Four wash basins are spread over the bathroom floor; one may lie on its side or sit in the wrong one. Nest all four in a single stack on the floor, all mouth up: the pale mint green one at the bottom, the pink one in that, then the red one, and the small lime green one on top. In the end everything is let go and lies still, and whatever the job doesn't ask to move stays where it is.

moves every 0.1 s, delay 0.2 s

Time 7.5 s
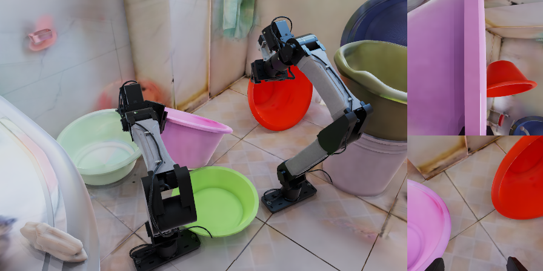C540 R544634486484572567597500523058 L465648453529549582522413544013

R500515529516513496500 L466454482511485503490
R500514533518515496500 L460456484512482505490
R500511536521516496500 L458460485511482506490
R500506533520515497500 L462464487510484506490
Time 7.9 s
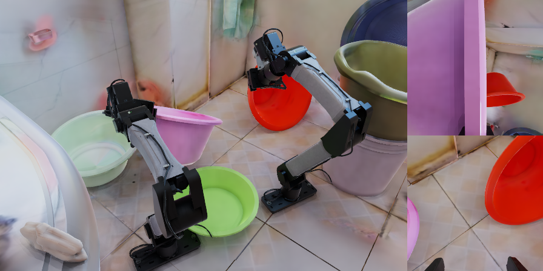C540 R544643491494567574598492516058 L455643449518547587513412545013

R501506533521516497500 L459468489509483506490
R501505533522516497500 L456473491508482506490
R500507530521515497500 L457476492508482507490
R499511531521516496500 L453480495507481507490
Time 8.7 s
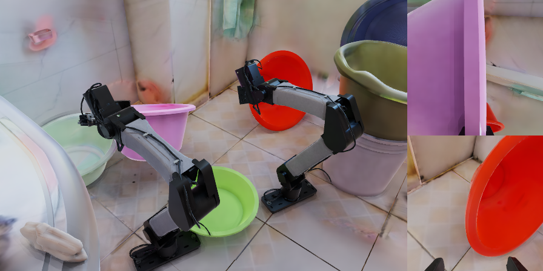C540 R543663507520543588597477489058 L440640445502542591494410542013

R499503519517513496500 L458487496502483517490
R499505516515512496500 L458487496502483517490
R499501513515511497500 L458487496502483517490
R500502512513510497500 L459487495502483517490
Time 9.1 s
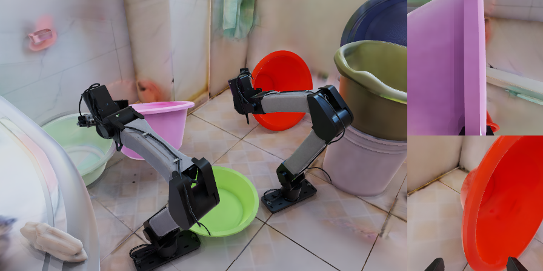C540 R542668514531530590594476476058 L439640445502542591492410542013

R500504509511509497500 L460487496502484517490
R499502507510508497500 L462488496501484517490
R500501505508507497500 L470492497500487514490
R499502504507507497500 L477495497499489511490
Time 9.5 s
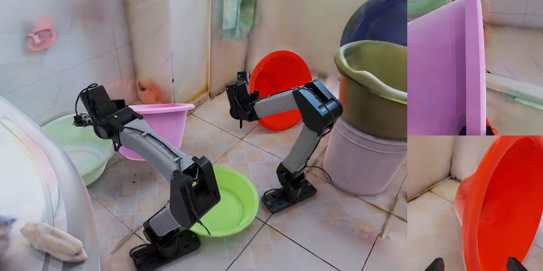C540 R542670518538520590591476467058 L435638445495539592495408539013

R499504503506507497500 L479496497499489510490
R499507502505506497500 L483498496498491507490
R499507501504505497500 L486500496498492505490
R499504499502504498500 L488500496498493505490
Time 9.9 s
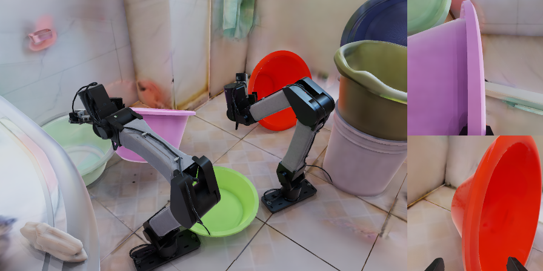C540 R542672520542514590589477462058 L432637445490538592498408538013

R499501498502503498500 L490500497498494505490
R499502498501503498500 L491501497498495504490
R498503498500502498500 L493501497498496504490
R498505497499502497500 L494501497498496503490
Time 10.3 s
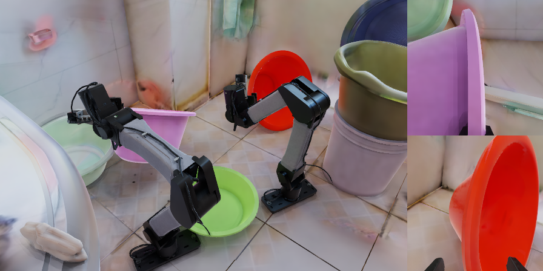C540 R542671520543512589589478460058 L431637445487538592498408538013

R499505498499501497500 L495501497498497503490
R500503499 L496501497498498503490
R501502499 L497502498498498502490
L499502498
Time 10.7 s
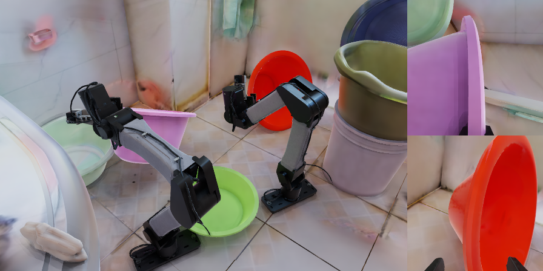C540 R542672520545511589588476459058 L430637445484538591499408539013

L500502498
L502502499
L503502499
L503502499
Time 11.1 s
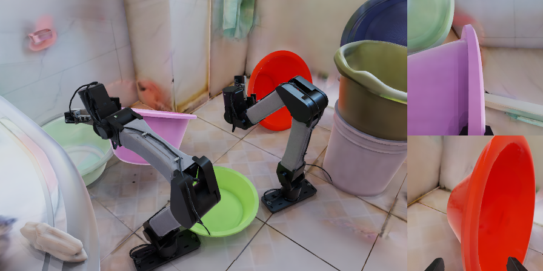C540 R542673520545511588588476458058 L429636445482538591500408539013

L503502499
L503502499
L503502499
L503502499
R505502514 L503502499
R511505528 L502502499
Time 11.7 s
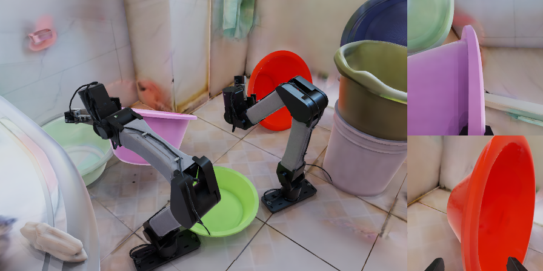C540 R542673519545511589588476458058 L429636445482538590501408539013

R510504528 L502502499
R510499534 L502502500
R506491537503496504500 L502502500
R504488536503496504500 L502501500
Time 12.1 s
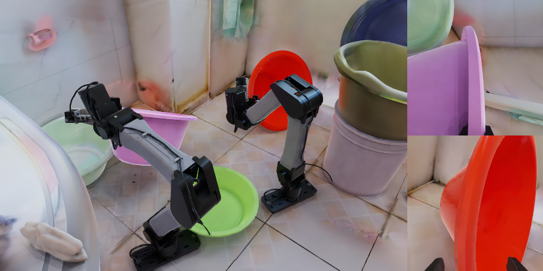C540 R546678525548513587585471457058 L429637445482539590502408540013

R503489529503496504500 L502501500
R498489520503496503500 L502501500
R496490515503496503500 L502501501
R497489513503497503460 L506501504501503498490
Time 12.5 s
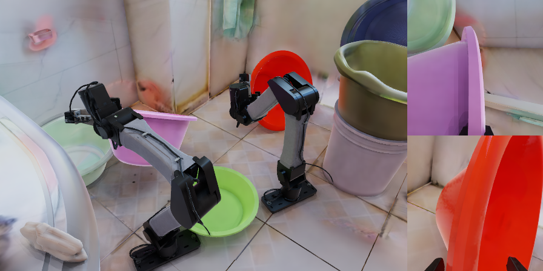C540 R549678532547513587586472457058 L429637444481539590501408540013

R499489513504498503460 L509501507501504498490
R499488511504498503461 L514502512502506498490
R498489509503499503480 L519503517502509498490
R497489508503499502482 L526504523503512497490
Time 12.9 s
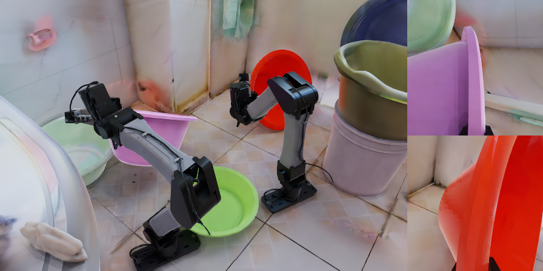C540 R549678533546513588587473458019 L429637445481540590502409541013

R497489507503499502482 L531505528504515496490
R496487506498498500482 L535506532505517494490
R496485505494498498490 L539505536507519493490
R497483505490498496490 L540499533509520492490
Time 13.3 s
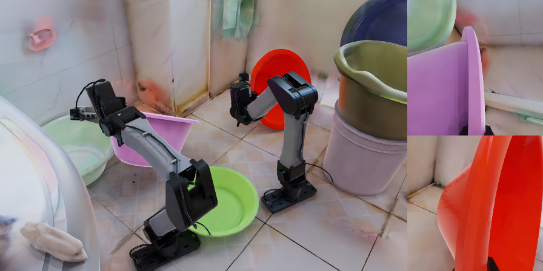C540 R549678533546513588587473459019 L432640449482543588506411545013

R499482502488499495490 L540494529511520491490
R500482501487499495490 L540491526511520490490
R501483500486499495490 L542491525511520489490
R502484499486500495490 L544492526511521489490
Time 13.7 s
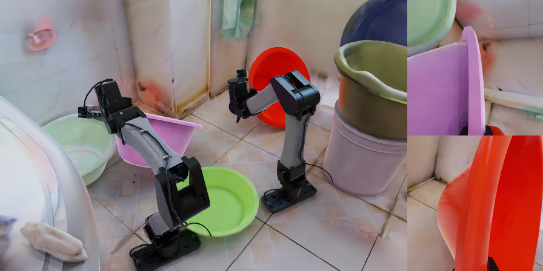C540 R547676534546520586585463463019 L434643454484544588510412546013

R502485498486500495490 L545494525510521488490
R503486498486500495490 L545494524510521487490
R504486497486500494490 L545493524510521487490
R505488496486501494490 L546493523510521487490
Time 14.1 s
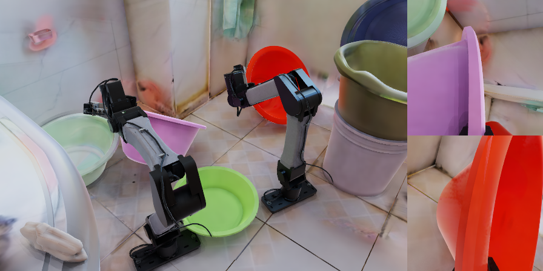C540 R546674535547528583583453469019 L438644458489543590513411544013

R504489497487501494490 L546493523510521487490
R505491497487501494490 L546494522509521486490
R505492499487502494490 L546494521509521486490
R504494500487502494490 L546494521509521486490
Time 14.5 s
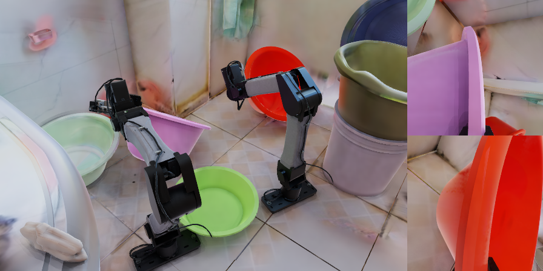C540 R546672535549536580579444477019 L441645462494542591516411542013

R504496500486502494490 L548494520509521486490
R506497498486502494490 L548494520509521486490
R506499497485502493490 L548493519509521486490
R507501496485503493490 L547493519508521485490
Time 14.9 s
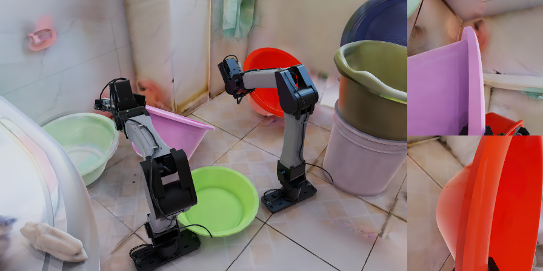C540 R545671536551542575576437485019 L445647466498541591518410541013

R508503495485503492490 L547493519508521485490
R509505494484503492490 L548494518508521485490
R509506493483503492490 L549493517508521486490
R510508493483503492490 L550493516508522486490
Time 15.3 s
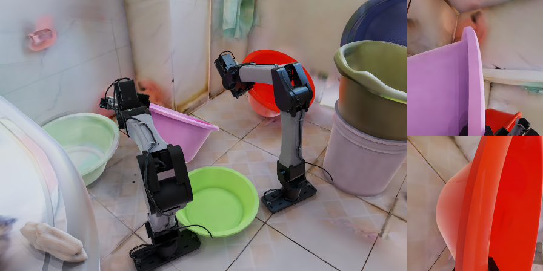C540 R545671537553547570572431492019 L448649471502541591519410539013

R510509491483503492490 L549494516508522485490
R511511490482503492490 L549495516508522485490
R511512489481503492490 L550495515507522485490
R511513489481502492490 L552494514507523485490
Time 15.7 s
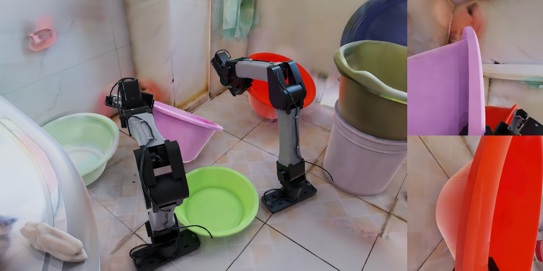C540 R544672538557551564567426500019 L451651475506539592521410538013

R512514488481502492490 L552494512507523485490
R512514487482503493490 L551495511506522485490
R511513488483503494490 L550496509505522485490
R511511488486503496490 L549496507505522485490
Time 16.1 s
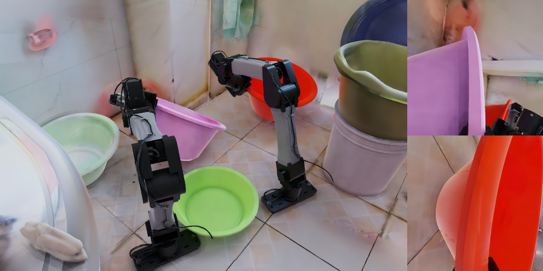C540 R544675537561554558561421509019 L453651478509537592522409535013

R511511488487503496490 L550498508504522485490
R511512488486503496490 L551500509504523486490
R510512490485503496490 L553501511504524486490
R509510491487503497490 L553501511504524486490
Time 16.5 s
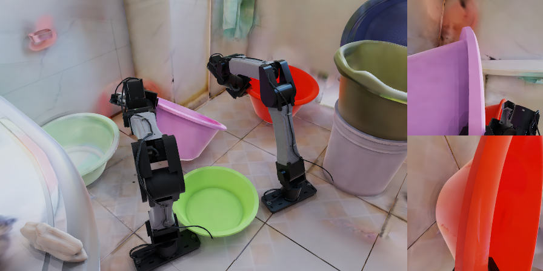C540 R545677536564555553556419517019 L453651479509537593521408534013

R509508490490504499490 L553501510504524486490
R509506490492504500490 L553501510504524486490
R509504491494504501490 L553501510504524486490
R508504493495504502490 L553501510504524486490
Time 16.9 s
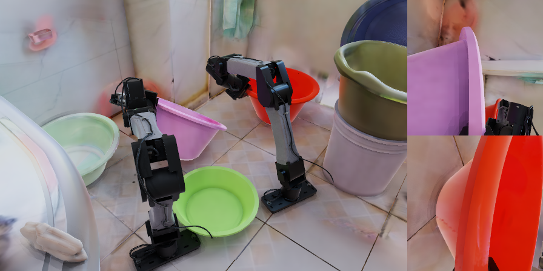C540 R546679536566556550553418522019 L453651479509536593520408534013

R508503493495504502490 L553501510504524486490
R507503494496504502490 L553501510504524486490
R506504494496503501490 L553501510504524486490
R503505494497502501490 L553501510504524486490
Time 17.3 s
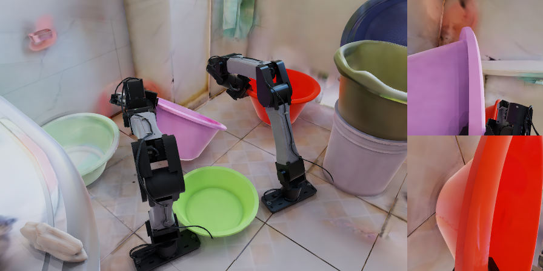C540 R547678535567557548554419522019 L453651479509536593520408534013

R501504496 L553501510504524486490
R500504497 L553501510504524486490
R500504498 L553501510504524486490
R500504499 L553501510504524486490
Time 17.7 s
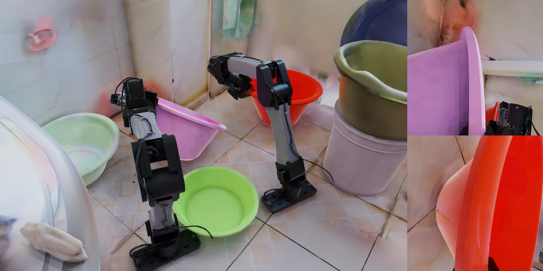C540 R548678535568557546554419522019 L453651479509536593520408534013

R499503499 L553501510504524486490
R499503499 L553501510504524486490
R499503499 L553501510504524486490
R499503499 L553501510504524486490
R499503499 L553501510504524486490
R499503499 L553501510504524486490
R499503499 L553501510504524486490
R499503500 L553501510504524486490
R499503500 L553501510504524486490
R499502500 L554501510504524487490
R499502500 L553501510504524487490
R499502500 L553501510504524486490
R499502500 L553501510504524486490
L553501510504524487490
L553501510504524487490
R500500500 L500500500500500500490
hold
L504500501
L509500502501504499490
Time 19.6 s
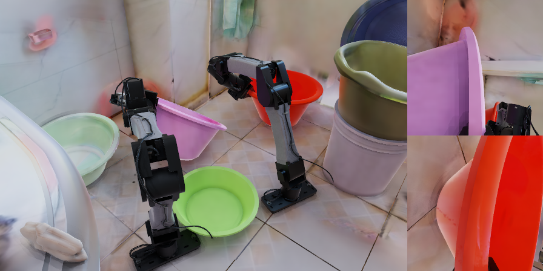C540 R548679534568558545554419522019 L453651479508537593520408534013

L511500502501505498490
L512500502501506498490
L511500502501505498490
L508502493503505497490
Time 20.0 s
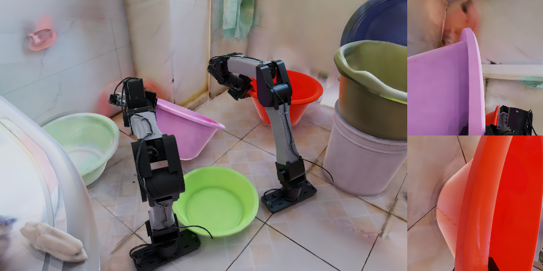C540 R548679534568558545554419522019 L452651479506537593520409535013

L505503485505505495490
L502508475508506493490
L500511468510507489490
L509516468512510486490
L519520472513514484490
L530524480514517483490
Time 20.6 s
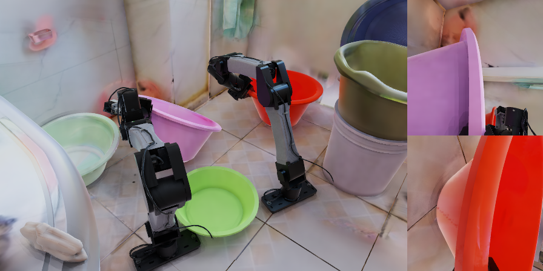C540 R548679534568558545554419523019 L447653470504527596517405525013

L537528485514520481490
L540531489509521483490
L538532491504522485490
L533535491500521488514
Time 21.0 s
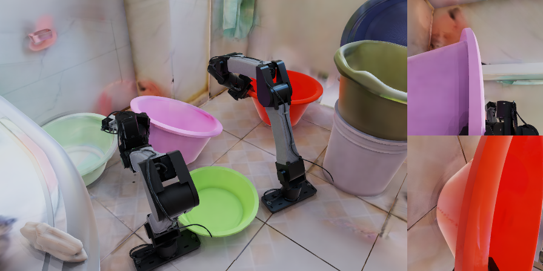C540 R548679534568558545554419523019 L449660465508509599511401508013

L528540489497520489505
L523542487495518490517
L517531486498516491510
L517516488501515493519
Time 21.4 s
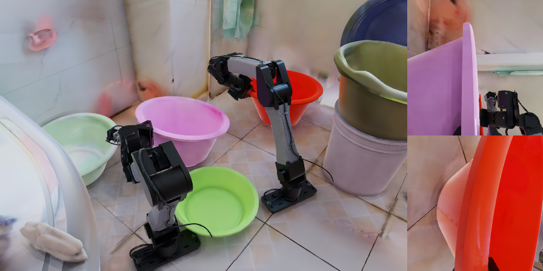C540 R548679534568558545554419523019 L450672464516509598506401509023

L518511490502514494512
L518507486496513491518
L514509481490511487513
L509508473484507483511
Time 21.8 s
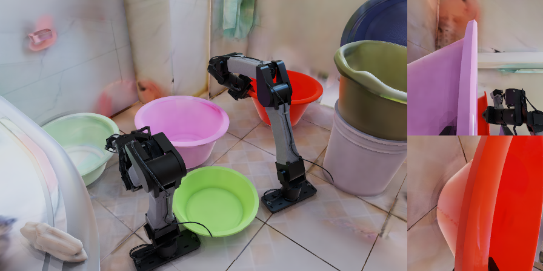C540 R548679534568558545554419523019 L449675463518507598507400506048

L507508469479504480505
L505507467476501478500
L504508467473498476500
L506514467473497475500
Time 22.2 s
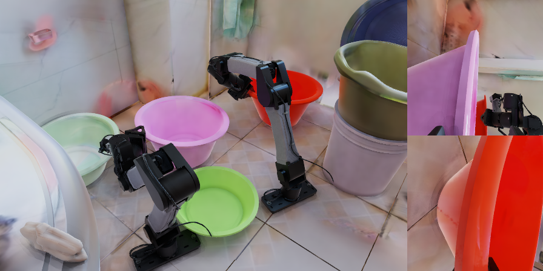C540 R548679534568558545554419523019 L443670456510514598503401514058

L507519468473496474500
L506523470474493475500
L505521471476491476500
L502520474479488478500
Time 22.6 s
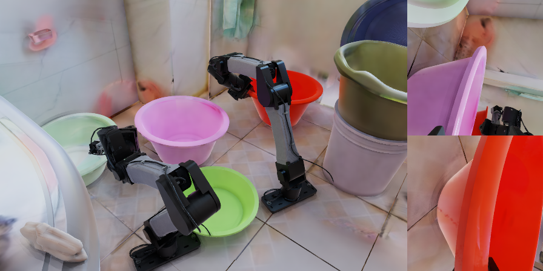C540 R548679534568558545554419523019 L438668449500532595490406532058

L500518477482486480500
L498520482485484482500
L495520486487482483500
L494520490489481484500
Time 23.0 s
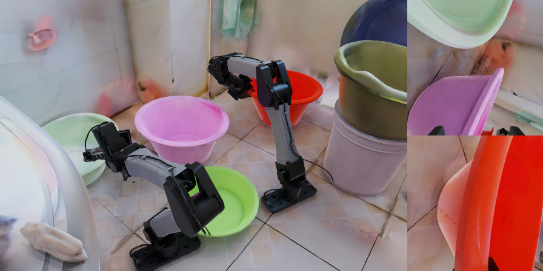C540 R548679534568558545554419523019 L432670443486548586478413545058

L493520493490480485500
L492521496490480485500
L491523496491479485500
L491522497492479486500
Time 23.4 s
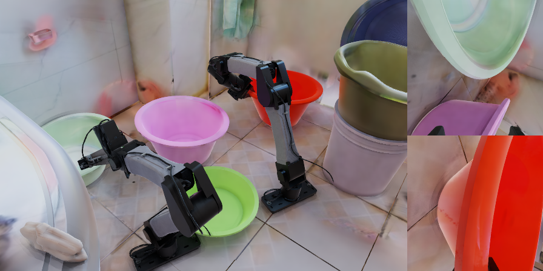C540 R548679534568558545554419523019 L425674441468558575467419548058

L494520497494481487500
L497517498496484488500
L499514499497486489500
L502512500498489489500
